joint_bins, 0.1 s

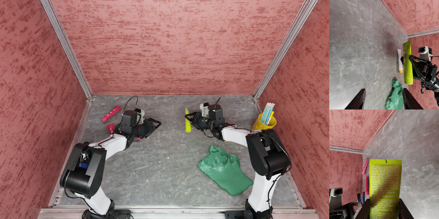R joints 17 111 63 17 -30 56, 464 -71 121, 56 70 -45, -2 -53 -85, 35. L joints -14 96 50 11 33 -52, 401 103 136, 53 -70 -47, 3 -54 84, 51. Camera -113 64 898, 64 0 -77, 0 -100 1

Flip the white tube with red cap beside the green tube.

125 127 133 113 135 113 0 129 128 134 113 119 140 111
